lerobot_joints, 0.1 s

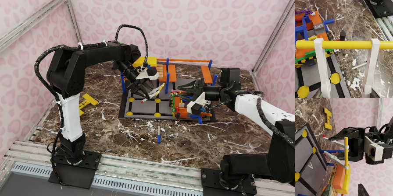R joints 13 66 39 -5 -65 -115, 243 -90 232, 15 96 -24, 15 21 97, 33. L joints -24 103 86 -65 50 80, 272 37 173, -28 -72 -64, -95 30 7, 53. Camera -278 -32 746, 67 10 -74, 15 -99 0
{"right_j1.pos": 12.6, "right_j2.pos": 66.0, "right_j3.pos": 39.2, "right_j4.pos": -4.9, "right_j5.pos": -64.7, "right_j6.pos": -114.6, "right_grip.pos": 35, "left_j1.pos": -23.6, "left_j2.pos": 103.3, "left_j3.pos": 85.7, "left_j4.pos": -65.3, "left_j5.pos": 50.3, "left_j6.pos": 79.6, "left_grip.pos": 54}

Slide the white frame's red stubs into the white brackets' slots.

{"right_j1.pos": 12.5, "right_j2.pos": 64.8, "right_j3.pos": 37.9, "right_j4.pos": -3.5, "right_j5.pos": -66.5, "right_j6.pos": -114.8, "right_grip.pos": 36, "left_j1.pos": -25.5, "left_j2.pos": 103.3, "left_j3.pos": 83.7, "left_j4.pos": -63.1, "left_j5.pos": 55.9, "left_j6.pos": 81.5, "left_grip.pos": 11}
